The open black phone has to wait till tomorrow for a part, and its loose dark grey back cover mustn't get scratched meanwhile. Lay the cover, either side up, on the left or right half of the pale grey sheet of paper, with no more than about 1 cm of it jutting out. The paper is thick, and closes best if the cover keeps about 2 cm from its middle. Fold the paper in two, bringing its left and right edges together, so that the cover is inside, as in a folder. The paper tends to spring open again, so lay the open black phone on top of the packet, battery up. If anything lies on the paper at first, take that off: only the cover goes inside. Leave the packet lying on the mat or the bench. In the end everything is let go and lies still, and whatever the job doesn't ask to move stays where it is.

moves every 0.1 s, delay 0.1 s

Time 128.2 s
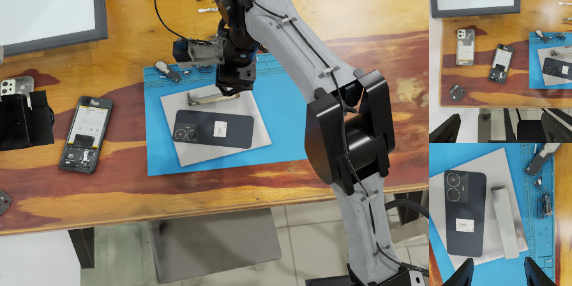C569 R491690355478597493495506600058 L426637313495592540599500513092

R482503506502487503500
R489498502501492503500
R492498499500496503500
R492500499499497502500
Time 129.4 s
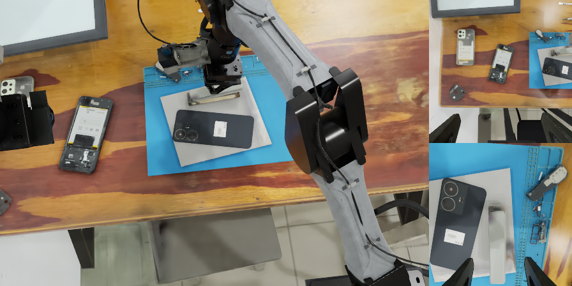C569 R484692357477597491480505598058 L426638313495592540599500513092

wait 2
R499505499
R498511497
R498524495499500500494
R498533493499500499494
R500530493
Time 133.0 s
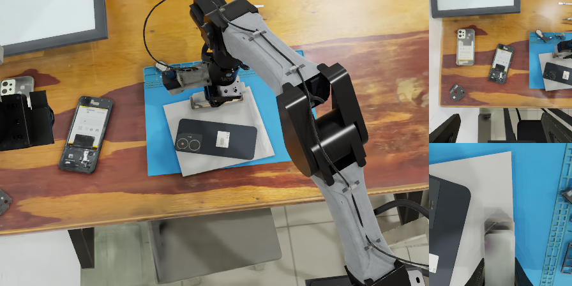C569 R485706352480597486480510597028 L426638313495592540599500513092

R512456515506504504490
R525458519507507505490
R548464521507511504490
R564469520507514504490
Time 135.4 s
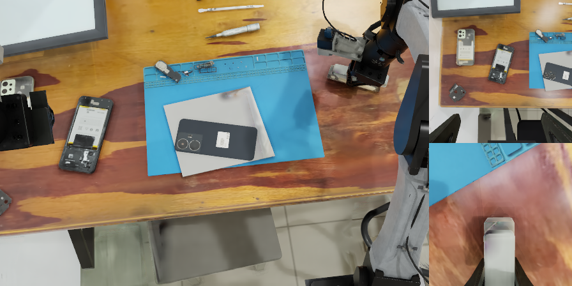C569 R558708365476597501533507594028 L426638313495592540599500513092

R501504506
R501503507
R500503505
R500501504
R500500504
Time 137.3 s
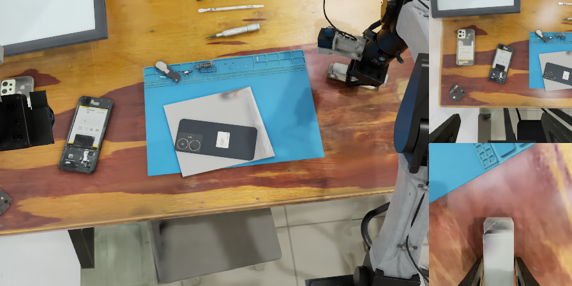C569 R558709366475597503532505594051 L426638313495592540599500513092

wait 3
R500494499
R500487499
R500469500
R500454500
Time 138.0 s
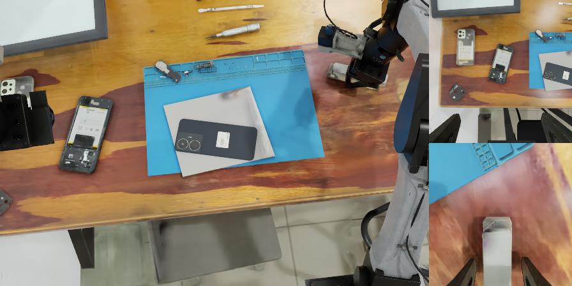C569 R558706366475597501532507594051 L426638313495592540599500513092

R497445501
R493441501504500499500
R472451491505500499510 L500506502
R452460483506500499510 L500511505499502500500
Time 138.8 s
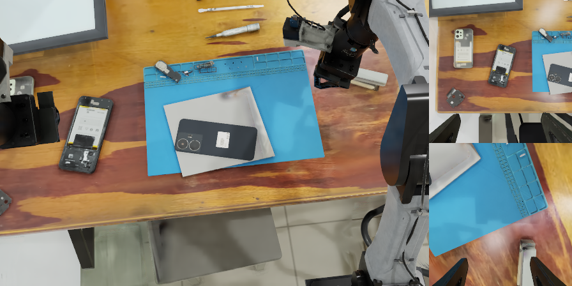C569 R532689356474596502527505596075 L424648318495592539599501511092

R431499461499501498510 L503574527492513499500
R432502462500499498506 L504576526492513499500
R434506462501497498506 L505575526493514499500
R436508462501496498500 L505574525493514498500
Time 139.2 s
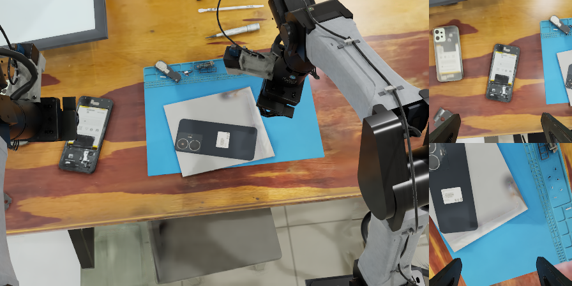C569 R507692344473596499520506598086 L423673328498594533600502501092

R443506465501496498505 L506566521493513498500
R450505469501496498500 L506559518494512498500
R467505477501498497500 L507541513496510499500
R479507484500500497500 L507528508497508499500
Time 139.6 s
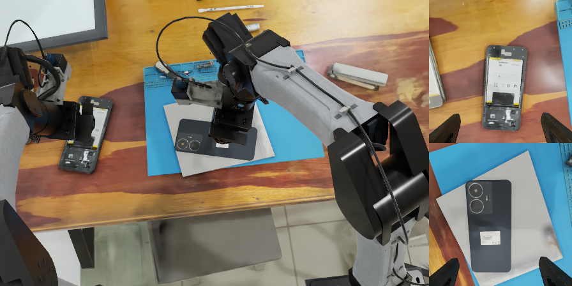C569 R489693335473596498512505599090 L422691335502596527600501492092

R493507492500502496500 L507515503499506499500
R499507496500502496500 L506508502500504498500
R502504498501502497500 L506506500500503498500
R501503498501501497500 L506506500500503498500
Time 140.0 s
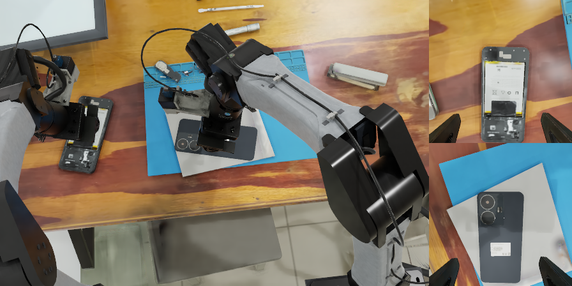C569 R485695332473596497511506599090 L423695336503597526599500488092

R501503498501501497500 L505506500500503498500
R502503497501501497500 L505506500499503498500
R502503498 L504505499
R502502498 L503503500
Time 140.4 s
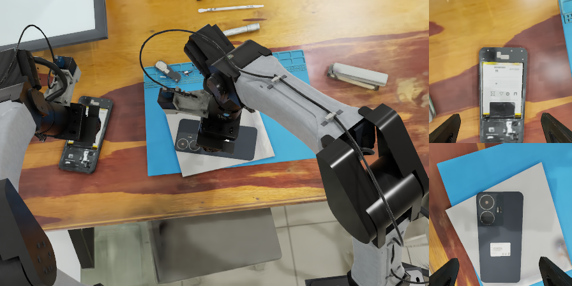C569 R485695332475597498512505599090 L423696336504597525599499487092

R502502498 L502501500
R501502498
R501501498
hold
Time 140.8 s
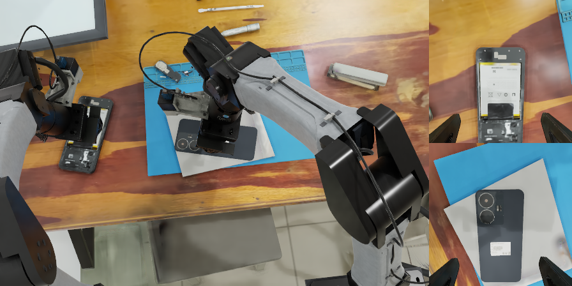C569 R485696332476597498513505599090 L424696336505597525599499486092

hold
R499498500
R499498500
R499498500
R499498500
R499498500
R500498501
R500498501
R500507501 L500508500
R500515501 L500516501
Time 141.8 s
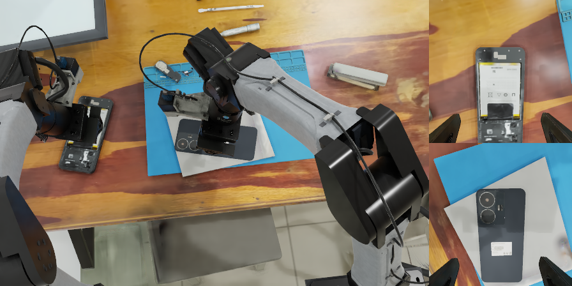C569 R485696332475597499513504599090 L424697336505597526599499486092

R502528499 L500527501500501500500
R503537497 L501533500
R504536496497499498500 L501528499
R505532494496499497500 L501520498
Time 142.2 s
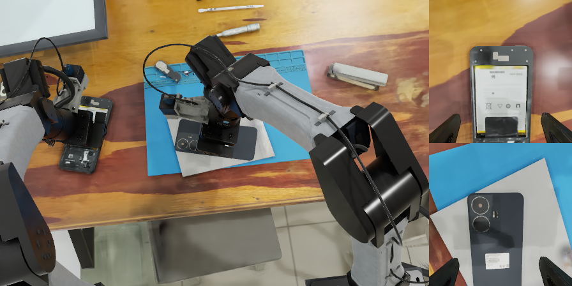C569 R485704332474597501513502599090 L424707336505597525599499485092

R504520496497499498500 L500508500
R503512498 L500502501
R502509498
R502509498
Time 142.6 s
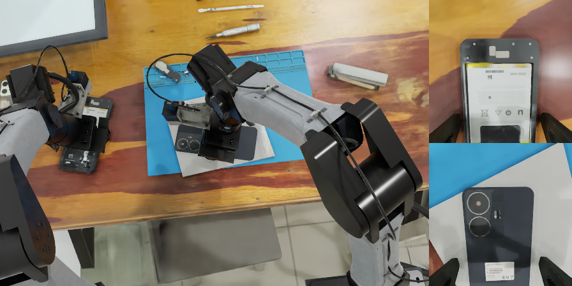C569 R485706332474597500513503599090 L424709336505597525599498485092

R502509498
R502508498
R502505499
R501504499
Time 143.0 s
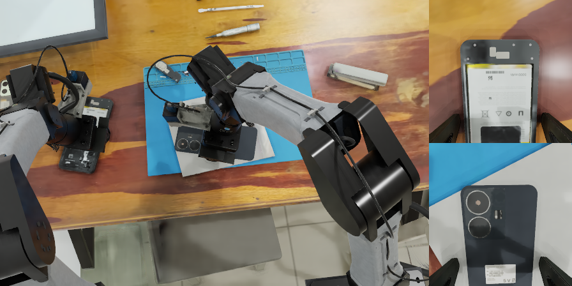C569 R485708332475597499512504599090 L424709336505597525599499485092

R501504499
R501503499
R501504499
R501503498
R501503498
R501503499
R501503499
R501503498
R501503498
R501503498499500499475 L500500500500501500475
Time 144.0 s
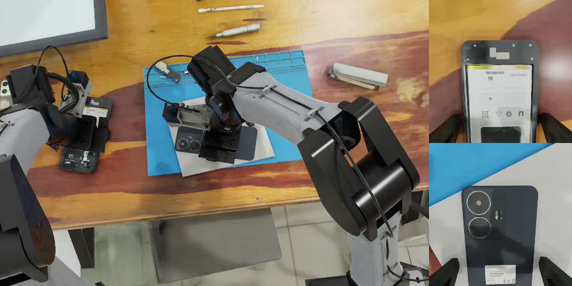C569 R485708332475597499512504599090 L424709336505597525599499485092

R501503498499500499475 L500500500500501500476
R502503499499501499487 L500500500500501500488
R502503499499501499493 L500500500500500500492
R502503499499501499493 L500500500500500500492
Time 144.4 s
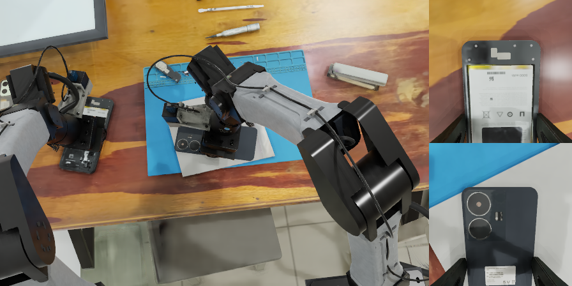C569 R485708332474597499511504599073 L424709336505597526599499484077

R502503499499500499493 L500500500500500500492
R502497499 L500494500
R502491499 L500488500
R503478500499504499490 L501473499500499500490
R504467501500507500490 L501459499501498500490
R507462507502517501490 L503452496504490502490
R509459513505525502490 L505449498508483503490
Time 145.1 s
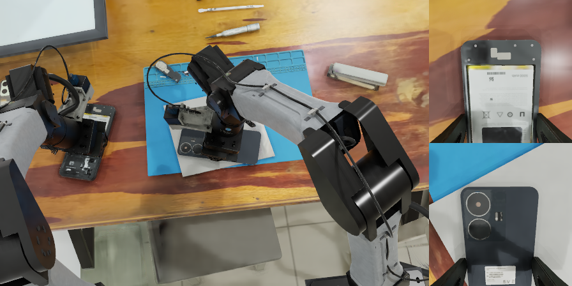C569 R487707329478597494514509599073 L426707331508598518599495485076

R515459518507536502490 L509455490509474504490
R519460520509542503490 L512470476505466503490
R524465518508547502490 L508484474502468503490
R525468517507548502490 L502487482502471503490
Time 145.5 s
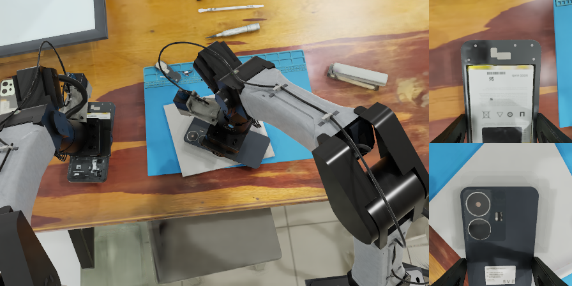C569 R492703331480598501547508588073 L433697326502597523600497506076

R525470517507549502490 L495487493503479503490
R525469518508550502490 L492486499504485503490
R525469518509549502490 L491486502504490503490
R525469518509548502490 L493487502504493503490
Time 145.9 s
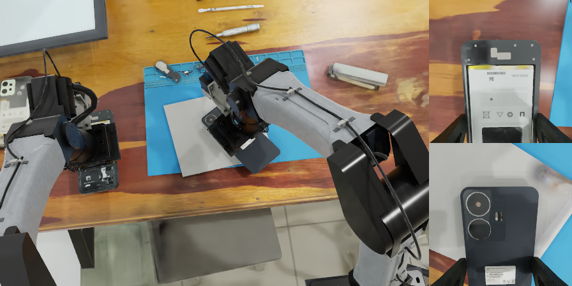C569 R500701334485598509580506559073 L433697324498598522598497520076

R521470516509539502490 L493487502504495504490
R517471513508531502490 L493486502504496504490
R512472511508520502490 L495488502504497503490
R508472510508513502490 L497493502502498502490
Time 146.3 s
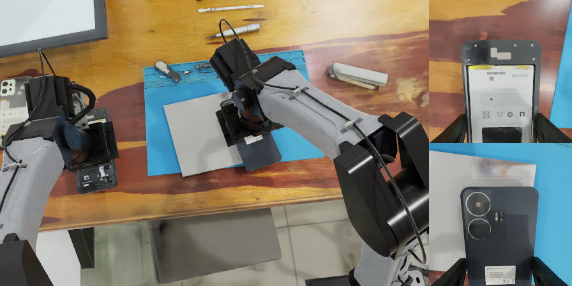C569 R504701336491599514595505532073 L432695324495597524597499523076

R506472510509508502490 L498497502
R504472509509506502490 L499498502
R504472509509505502490 L500498502
R504473509508505502490 L500498503
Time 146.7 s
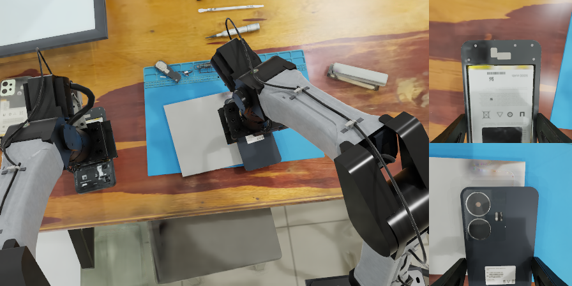C569 R505700336491598516596504528073 L432694324494597524597500524076

R503476508507503502490 L500498503
R502484506505502501490 L500498503
R500490505503501501490 L500498503
R499495503 L500498503
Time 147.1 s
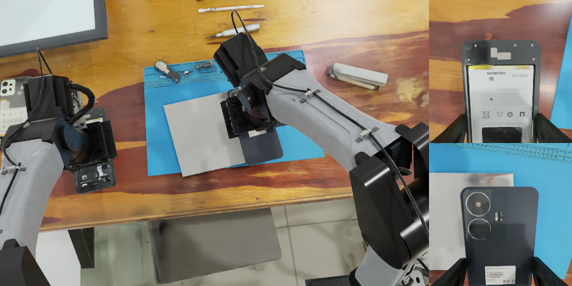C569 R506695337491597521597504526073 L432694324494597524597500524076

R498496503 L500498503
R498496503 L500499502
R498497502
R499498501
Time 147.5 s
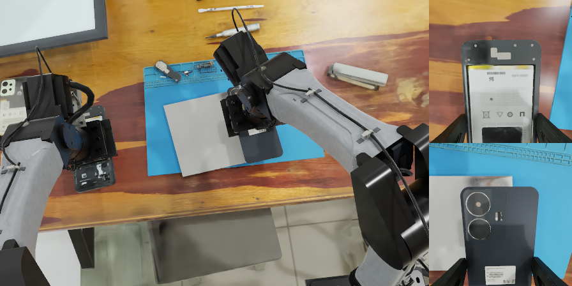C569 R506694338490597522597504526073 L432694324494597525597500524076

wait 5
R497506503
R494511506
R490523511498500500490
R486536514497500499490
R489543509495500498490
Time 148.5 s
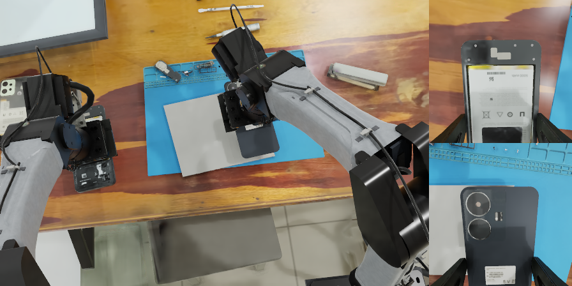C569 R503695342489596525597505526073 L432694324494597525597500524076

R494542501495500497490
R496532498496500498490
R498528495496500498490
R500527492495500498490
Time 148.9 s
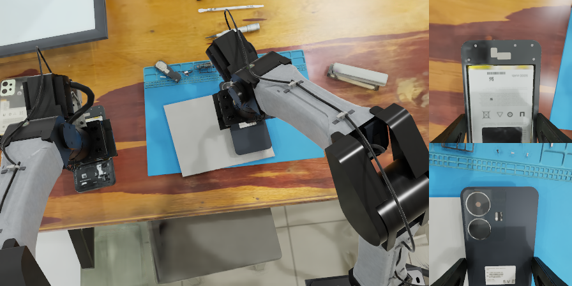C569 R502701345489596524597505525073 L432694324494597525597500524076

R501525491495499497490
R502524489495499497490
R502524489494499497490
R502524489494499497490
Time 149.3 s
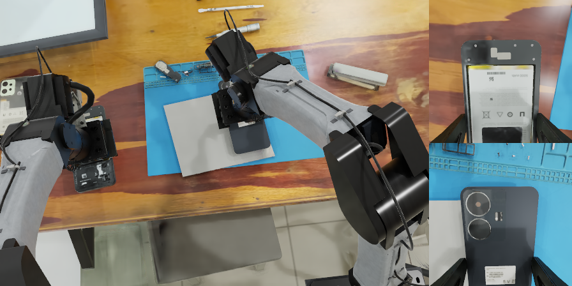C569 R501702345488596525597505525073 L432694324494597525597500524076

R502524489494499497490
R502520490495499497490
R501512494497500499490
R499504498
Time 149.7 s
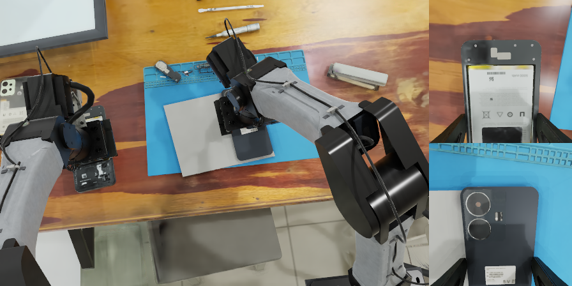C569 R503707343491598520597503525073 L432694324494597525597500524076

R498501499
R498501498
R498501498
R498500499
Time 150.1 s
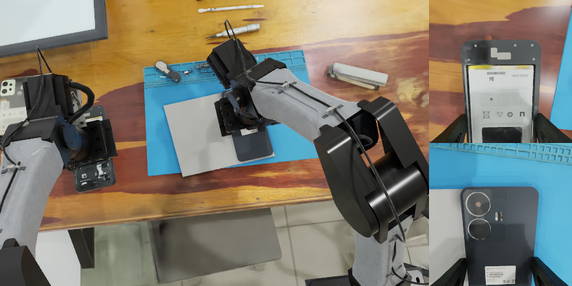C569 R503707343491598520597504524073 L432694324494597525597500524076

R498500499
hold
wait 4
R500500500500500500514
R500500500500500500514
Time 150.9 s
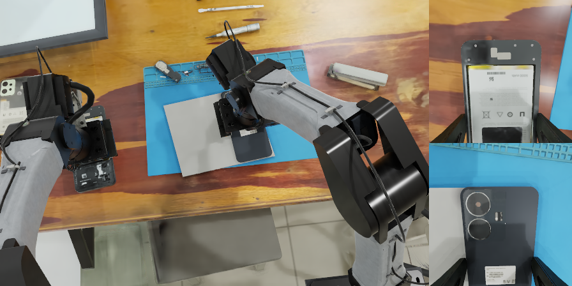C569 R502708343491598520597504525076 L432694324494597525597500524076

R500500500500500500510
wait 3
R500493500
R500487500
R492478499
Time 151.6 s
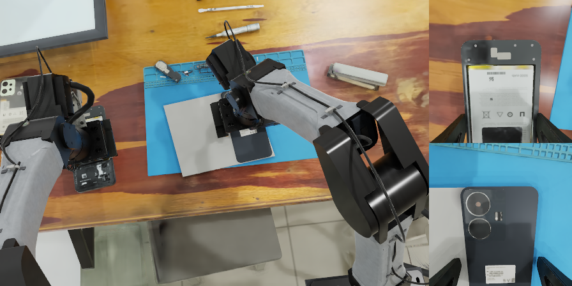C569 R503708342491598519597504524086 L432694324494597525597500524076

R482468501
R458470501504500502500
R442478499505500502500
R432491495504502501467
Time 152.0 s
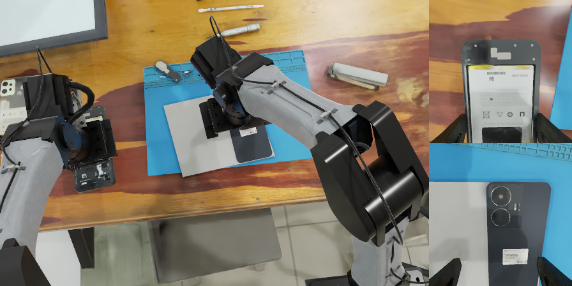C569 R491701339490598518596505528086 L432694324494597525597500524076

R434500492503504500467
R444504495504505500460
R453505499505506500474
R475509504505506499487
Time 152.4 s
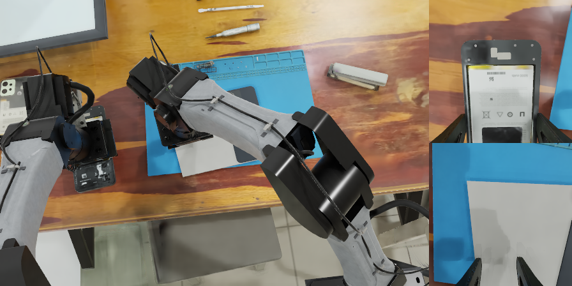C569 R469704334489598518596506529029 L432694324494597525597500524076

R491514507504505499500
R501512510504504499500
R505510509503503498500
R508508506502502497500
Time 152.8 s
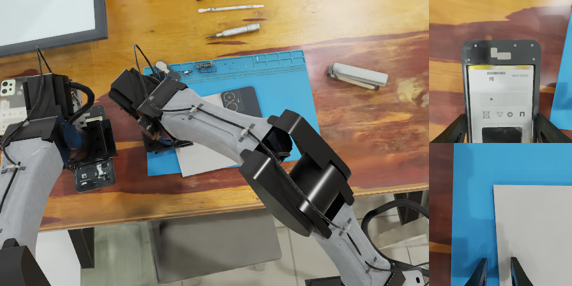C569 R465708334488597520596507527028 L432694324494597525597500524076

R508507505502502497500
R508507505501502497500
R509507505501502497500
R508507505501502497500
R508507504501502497500
R507507503501501497500
R507507503501501497500
R507507503501501497500
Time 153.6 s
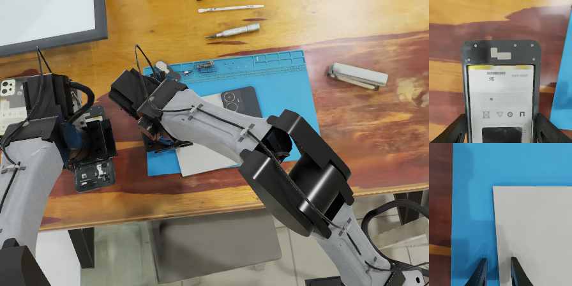C569 R465708334488597521596507526028 L432694324494597525597500524076

R508507503501501497500
R508507503501501497500
R508507503500501497500
R508507503500501497500
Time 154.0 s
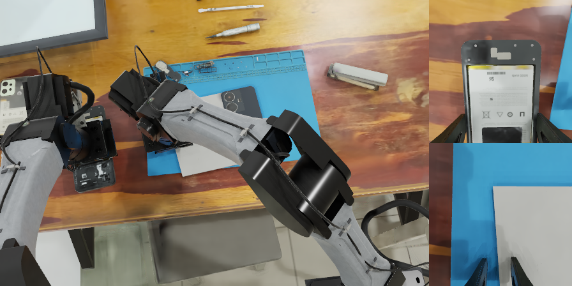C569 R465708334488597521596506526028 L432694324494597525597500524076

R507507503500501497500
R507507503500501497500
R507507503500501497495
R507507503500501497495
R507507502500501497494
R506507502499501498494
R505506501499501498494
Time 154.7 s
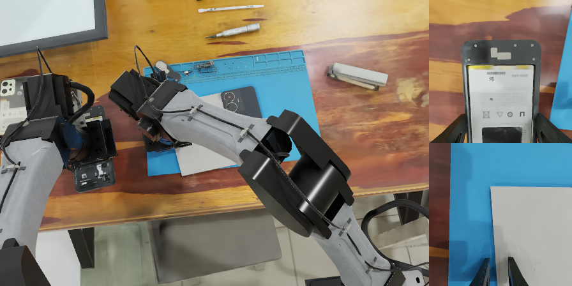C569 R465708335489597523597505526019 L432694324494597525597500524076

R505506500499500498494
R504506500498500499494
R504507499498500499495
R503506499498500499495
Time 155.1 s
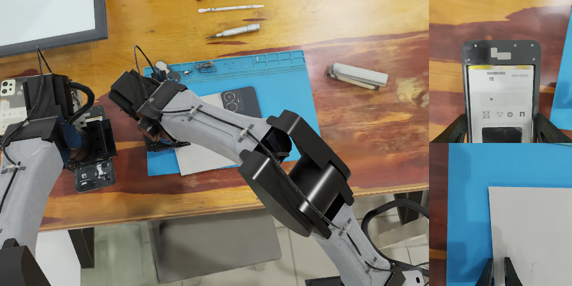C569 R466708335490597524597504526013 L432694324494597525597500524076

R504506499498500499495
R505506500498500498495
R506507500498501498495
R505506500498501498495
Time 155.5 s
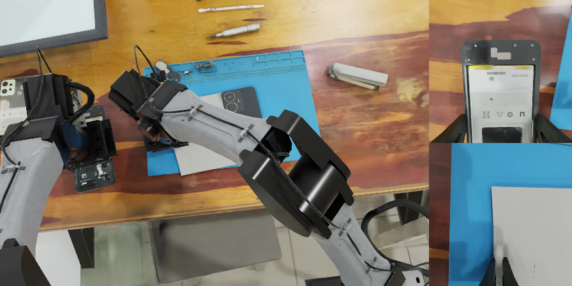C569 R465708335489597523596505526009 L432694324494597525597500524076

R505506500499500498495
R505502500499500498507
R505498500
R505490500
R504482501
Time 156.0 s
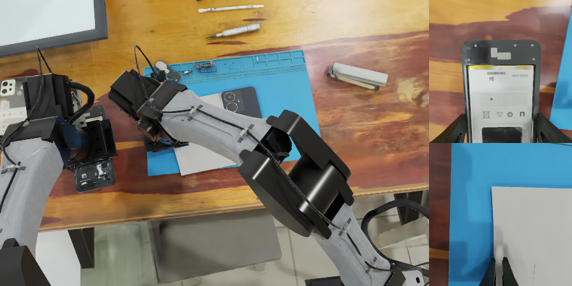C569 R466708335490597523597504526009 L432694324494597525597500524076

R502478502
R496474504
R492474506503500504500
R490475508504500505500
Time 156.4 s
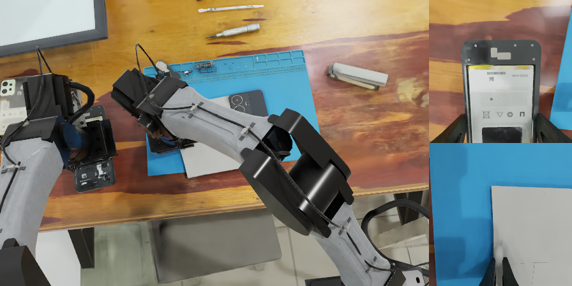C569 R469707333495598518597500525009 L432694324494597525597500524076

R489476508504500505500
R489477508504500505500
R489477508504500505500
R489477508505500506500
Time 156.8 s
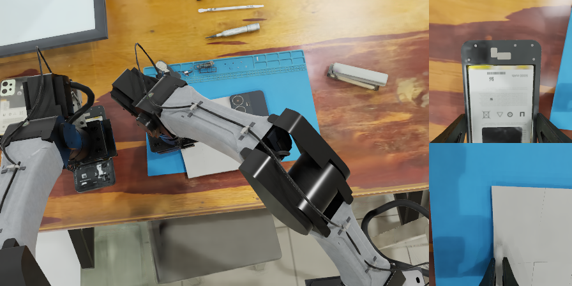C569 R469707334495598518597500525009 L432694324494597525597500524076

R491479507504500505500
R494483504503500504500
R494484503503500504500
R497488501502500503500
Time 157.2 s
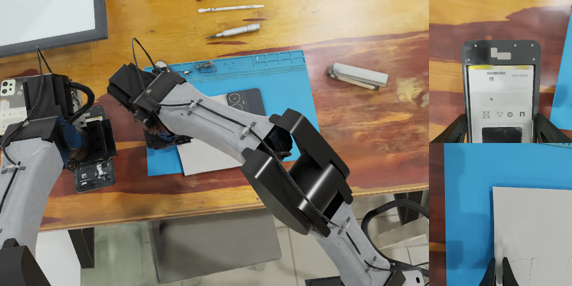C569 R467705335493598520597502525009 L432694324494597525597500524076

R497488501502500503500
R498490501
R498494500
hold
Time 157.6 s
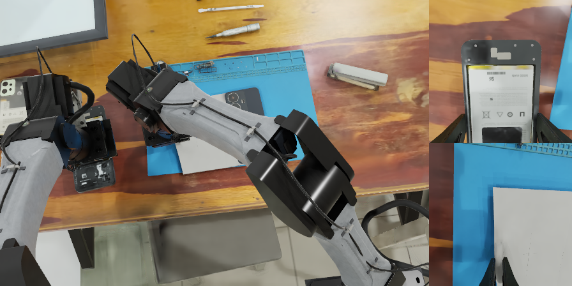C569 R467701335491597522597503525009 L432694324494597525597500524076

R500502499
R500502499
R500502499
R501502498
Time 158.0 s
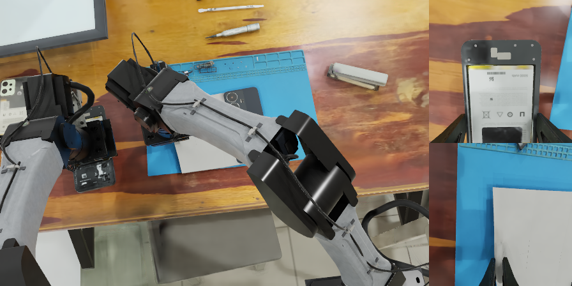C569 R466701335490597522597504525009 L432694324494597525597500524076

R501502498
R501502498
R501502499
R501502498
R501502498
R503496499499500503490
R505489500498500507492
R512475502497500511492
R517465504497499513492
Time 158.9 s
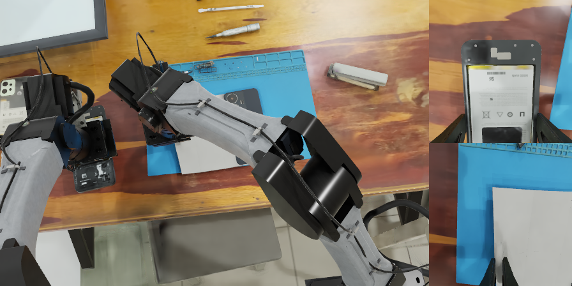C569 R468698335485597521597510524009 L432694324494597525597500524076

R524463505497498513492
R527466505497497512492
R532475505496497511492
R535481505496496511492
